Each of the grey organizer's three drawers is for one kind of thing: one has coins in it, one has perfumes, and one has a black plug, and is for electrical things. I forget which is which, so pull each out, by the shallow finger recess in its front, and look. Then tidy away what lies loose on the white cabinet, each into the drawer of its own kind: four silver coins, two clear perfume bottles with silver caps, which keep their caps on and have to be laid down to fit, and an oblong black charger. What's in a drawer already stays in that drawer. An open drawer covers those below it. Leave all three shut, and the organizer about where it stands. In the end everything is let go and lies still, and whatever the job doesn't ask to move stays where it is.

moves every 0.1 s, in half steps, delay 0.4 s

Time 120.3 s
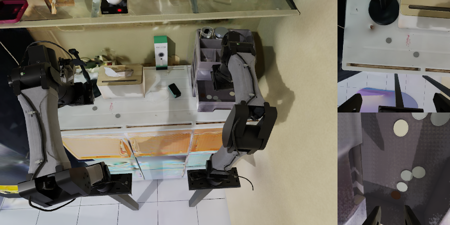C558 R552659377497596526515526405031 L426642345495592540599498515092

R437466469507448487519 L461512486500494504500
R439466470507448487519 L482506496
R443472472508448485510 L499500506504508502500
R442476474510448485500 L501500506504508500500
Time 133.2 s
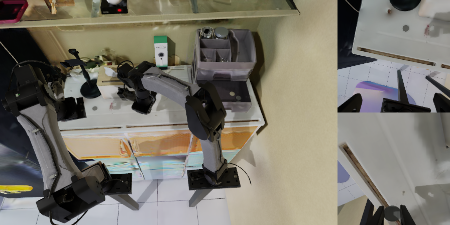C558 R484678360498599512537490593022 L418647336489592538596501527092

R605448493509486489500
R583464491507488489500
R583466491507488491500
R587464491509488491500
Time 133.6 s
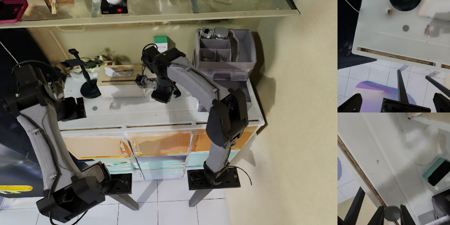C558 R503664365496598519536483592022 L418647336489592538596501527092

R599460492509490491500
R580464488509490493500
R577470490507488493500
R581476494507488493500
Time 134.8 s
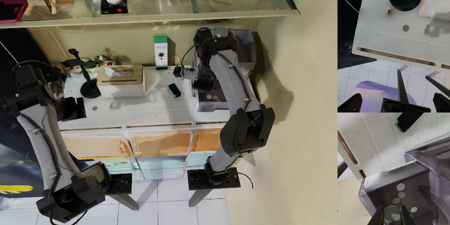C558 R540655370503597523527477594022 L418647336489592538596501527092

R569526531504490498500
R553528528504490498500
R532546523504490498500
R512554519506490499500
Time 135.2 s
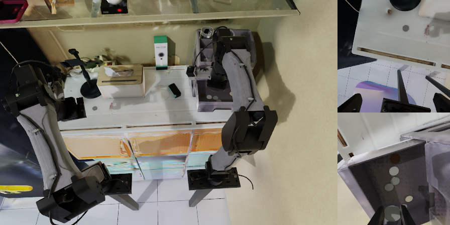C558 R552655371505597522525477594022 L418647336489592538596501527092

R510556517506492499500
R510544521510496499500
R510534521510496499500
R508526519510498501500
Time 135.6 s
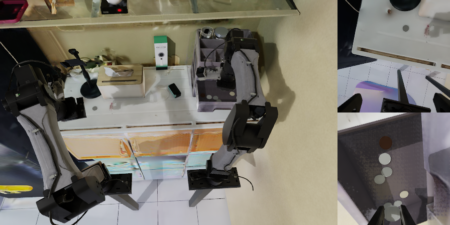C558 R559661374505598520522479595022 L418647336489592538596501527092

R505524515508498501500
R503524510508498501500
R499524508506498501500
R499524508
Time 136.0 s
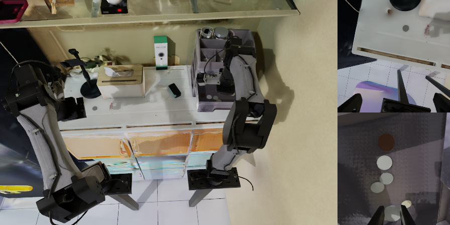C558 R561667376505598521521478595022 L418647336489592538596501527092

R501522508506500501500
R501522506
R500516504
R500512504
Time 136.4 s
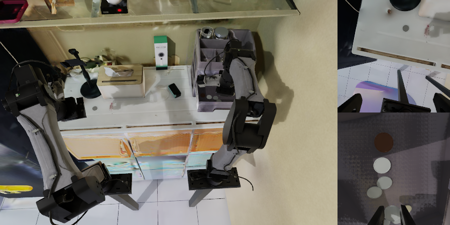C558 R561670376505597522520477595022 L418647336489592538596501527092

R500508504504500500514
R500508502504500500509
R500508502
R500508502
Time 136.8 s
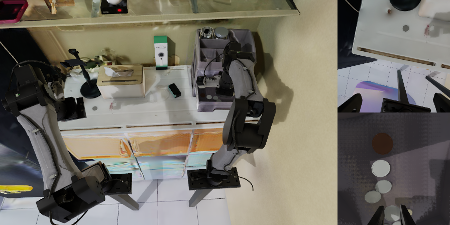C558 R561672377505597523520477595022 L418647336489592538596501527092

R500508500
R500508500
R500508500
R500508500
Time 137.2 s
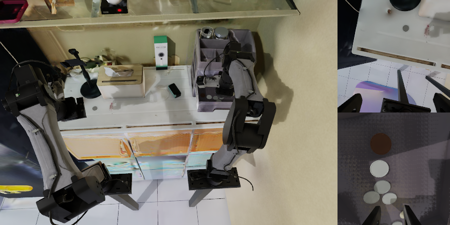C558 R561672377505597523520477595031 L418647336489592538596501527092

R500508500
R500504500
hold
R500496502
R500496500
R500496500
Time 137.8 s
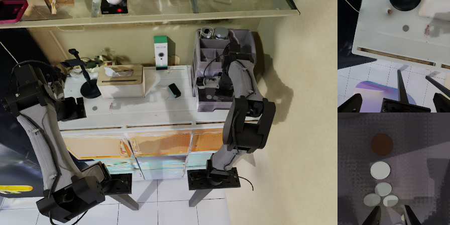C558 R561674377505597522520477595031 L418647336489592538596501527092

R500494500
R500494500
R500494498
R500494498
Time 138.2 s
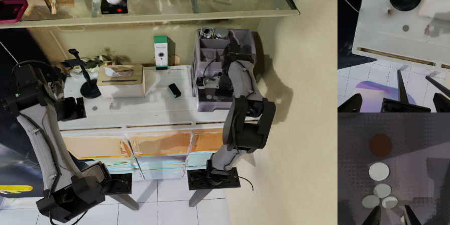C558 R561674377505597523520476595031 L418647336489592538596501527092

R500494498
R500494500
R498466496 L500524516504500500460
R499438494 L502548534508500503460
R499414488506506503500 L505566551510500503474
R498402478509510507500 L501564564516498506493
R496408461507514511500 L494558574519494508500
R496430461503514508500 L488532557519492510500
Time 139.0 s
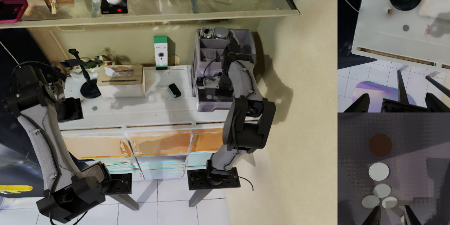C558 R561673377505597523520476595031 L419651337489592537596500526053

R494438461507518511500 L488530561519492510500
R494450459509522515500 L489536565521494510500
R495448455512528517500 L495554570519496510500
R494456463511522513500 L492536555517496508500
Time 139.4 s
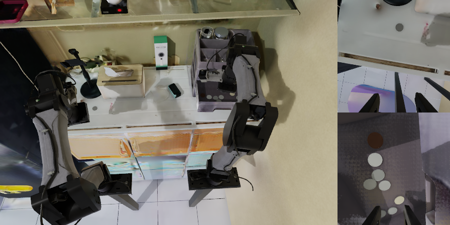C558 R562661376504596528524472593031 L422664343492592539597498524047

R490466465511524515540 L488534561517494508500
R490476463510526517540 L487538569517494508500
R492478459512530519540 L490556575515496508500
R491474455516534524521 L486558577513496507500
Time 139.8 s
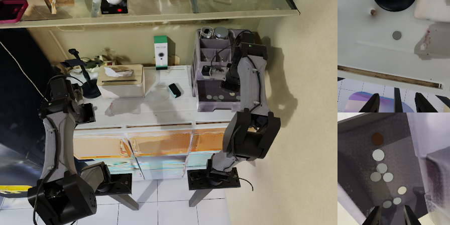C558 R562655372501594533535469588031 L423672350490589544597499524047

R491472455519538526512 L480548580513494507500
R490478457521542530500 L479522566515494508500
R488480463523544531500 L485504547513496507500
R489488471525544531500 L491494529511496507500
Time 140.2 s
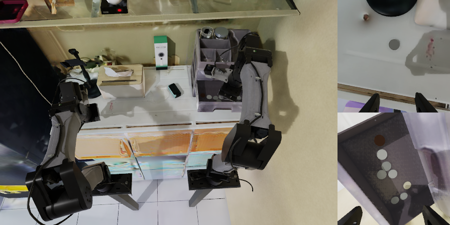C558 R562653367498593537547468582090 L422682357489588546597499524046

R492492477525546531500 L492496519508496505500
R496498479525546531500 L495498514504496504500
R498500482525546531500 L495500510
R498502482527546531500 L495502510
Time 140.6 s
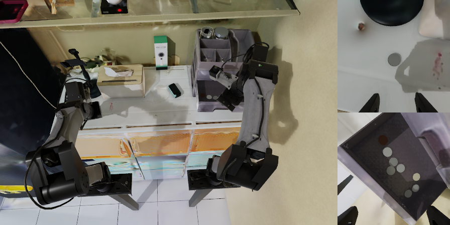C558 R561652359495589545567470568091 L420685363488586550597500525046

R496502481529544529500 L495502510
R496500481531544529500 L495502510
R496496481531544529500 L495502510
R500490482529544529500 L495502510
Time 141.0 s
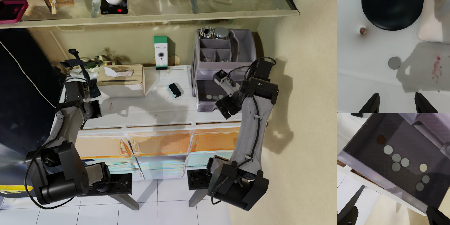C558 R561656353494585553584476548091 L420685364487585551597500525046

R500486484527544529500 L497502508
R502496484527542529500 L497500506
R499504486527538529500 L498500504
R501504492524528523500
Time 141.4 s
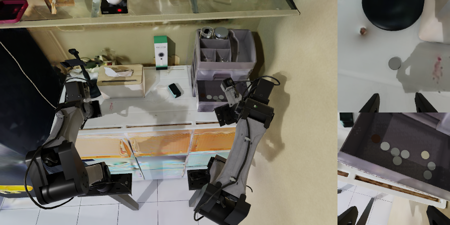C558 R561659347496578563596484525091 L420685364486585551597500526046

R498500504521516514500
R497498512519508506500
R499502512518504504500
R501500510518504500500
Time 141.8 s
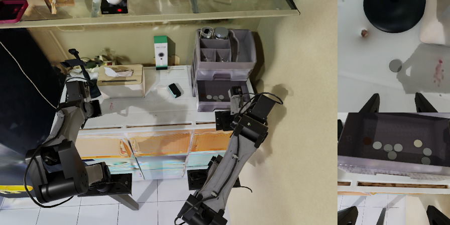C558 R561661343501572570600496503091 L420685365485585551596501526046

R503496510518504500500
R503496510516502498500
R503496510516502498500
R503492510514502497500
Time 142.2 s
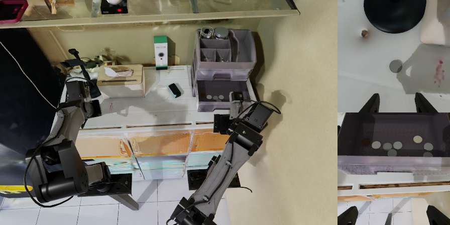C558 R561665343501569573600500499091 L420685365485585551596501527046

R503486510514500497500
R505480513512500497500
R503482510513500495500
R501482510511500495500
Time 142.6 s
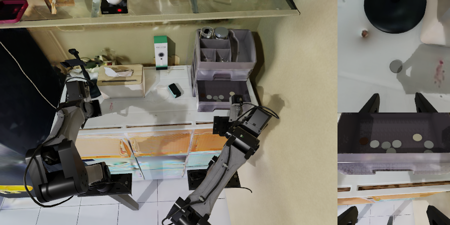C558 R560668342501567574600501499091 L420685365485585551596501527046

R501484510509500495500
R503484508508500497500
R503484508509500495500
R503484508509500495500
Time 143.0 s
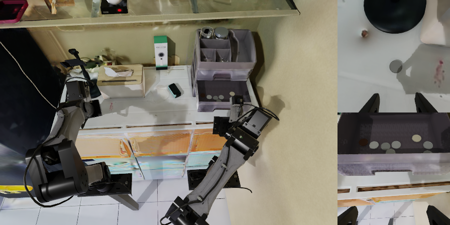C558 R561667343501566575600501498091 L420685365485585551596501527046

R501484508509498495500
R503484508509500495500
R503484508509500495500
R501484508509500495500
R503484508509500495500
R503484508509500495500 L497510512
R503484508509500495500 L493518525
R503484508509500495500 L490526537
R503484508509500495500 L488524543
R503484508509500495500 L490508537508500501500
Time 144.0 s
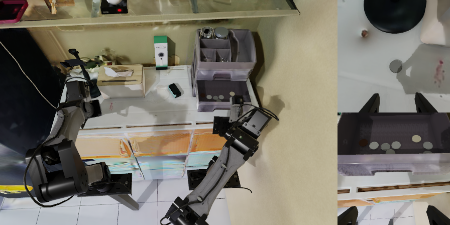C558 R561667343501566576600501498091 L420685365485585551596501527046

R501486506508500497500 L490502535510500503500
R502490504 L491500531510500503500
R500494504 L491508527506500501500
R498496502 L492510521
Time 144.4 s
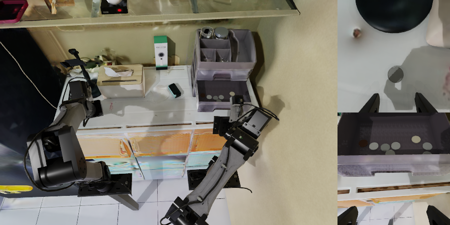C558 R561666343502565576600500498091 L419692369486587548596501526046

R498496502 L494510517
L495510512
L497516506
L498524500
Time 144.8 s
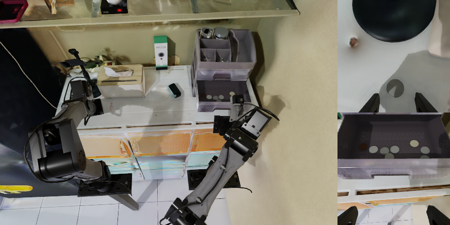C558 R561665344503563578600499498091 L418694373485585550596501526046

L500524496
L501524490494500497500
L503524486492500497500
L504524484490500497500
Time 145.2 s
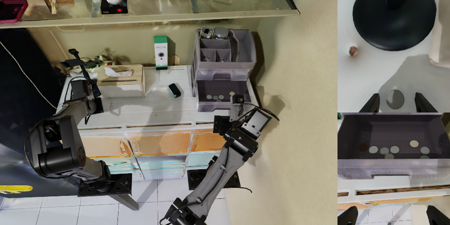C558 R561665344502563578600499498091 L417694375484583554596501526046

L504524482490500497500
L504524482488500497500
L504524480488500495500
L504524480488500495500
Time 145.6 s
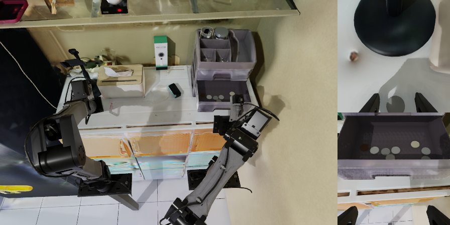C558 R561665344502563578600499498091 L417694377483582555596501527046

L504524480488500495500
L504524480488500497500
L504524480488500497500
L504524482488500497500
L504524482488500495500
L504524482488500495500
L504524480488500497500
L504524480488500497500
L504520476488500497495
L507518471488500495495
L509522469488502495492
L509526467488502495492
L511526467488502495495
L511526467488502495500
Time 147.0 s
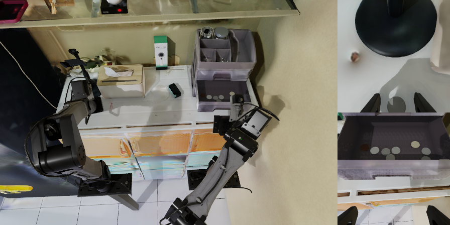C558 R561665344502563578600499498091 L416694377482581555596502527042

L511526467486502495500
L511526467487502493500
L511526467485502492500
L511526467485502492500
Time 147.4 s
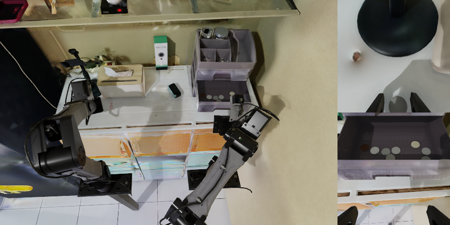C558 R561665344502563578600499498091 L416694376482580556596503527035

L511526467485502492500
L511526467485502492500
L513526467485502492500
L513526467485502492500
L511526467485502492500
L511526467485502492500
L511526467485502492500
L513526467485502492500
L511526467485502492500
L500500500500500500500
hold
hold
hold
hold
L500500500
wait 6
L500494498
L500490496
L505492492
L509494487
L507494487
L505494486
L505494488
L505494488
L505494488
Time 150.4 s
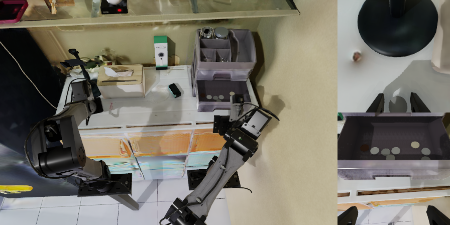C558 R561665344502562578600499498091 L416694376482580557596503527035

L505494490
L505494494
L505494494
L505494494
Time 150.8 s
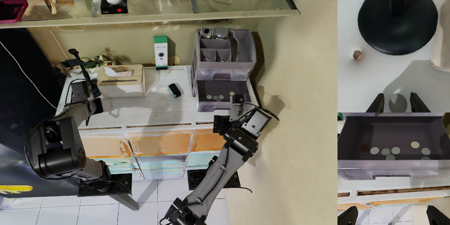C558 R561665344502562578600499498091 L416694375482580557596503527035

L505494494
L505494494
L502494496
L502494500
L500494504
L500494504
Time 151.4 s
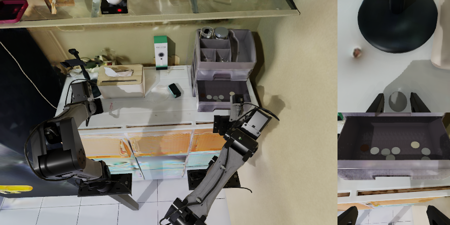C558 R561665344502562578600499498091 L417694375482581556596503527035

L500494504
L500494504
L499494506
L499494506
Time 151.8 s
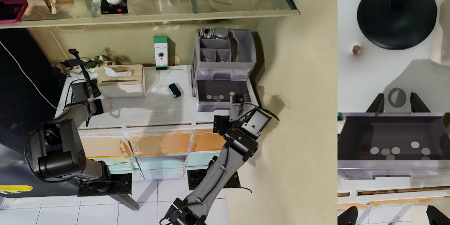C558 R561665344502562578600499498091 L417694374482581556596502527035

L500494504
L499500506
L499508506
L499512506
L499516506
L500516504502500502495
L502516502500500500495
L502516502498500500492
L502516500498500500492
L502516500498500500492
L502516500496500500492
